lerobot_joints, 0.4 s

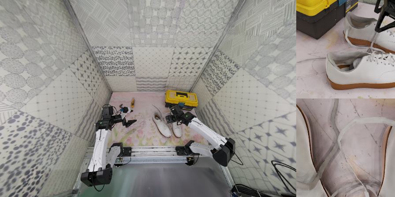R joints 35 69 59 -53 9 16, 252 -167 177, 45 12 -88, 27 -96 1, 90. L joints 5 51 58 -54 64 46, 206 173 311, 37 -87 -32, -92 -39 0, 90. Camera -101 65 913, 63 -2 -78, -1 -100 1
{"right_j1.pos": 34.7, "right_j2.pos": 68.6, "right_j3.pos": 59.0, "right_j4.pos": -53.2, "right_j5.pos": 9.0, "right_j6.pos": 15.9, "right_grip.pos": 99, "left_j1.pos": 5.1, "left_j2.pos": 51.4, "left_j3.pos": 57.7, "left_j4.pos": -53.9, "left_j5.pos": 64.0, "left_j6.pos": 45.8, "left_grip.pos": 99}

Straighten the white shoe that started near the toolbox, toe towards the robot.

{"right_j1.pos": 40.6, "right_j2.pos": 81.9, "right_j3.pos": 72.3, "right_j4.pos": -61.0, "right_j5.pos": 6.0, "right_j6.pos": 13.4, "right_grip.pos": 100, "left_j1.pos": 5.1, "left_j2.pos": 51.4, "left_j3.pos": 57.7, "left_j4.pos": -53.9, "left_j5.pos": 64.0, "left_j6.pos": 45.8, "left_grip.pos": 100}
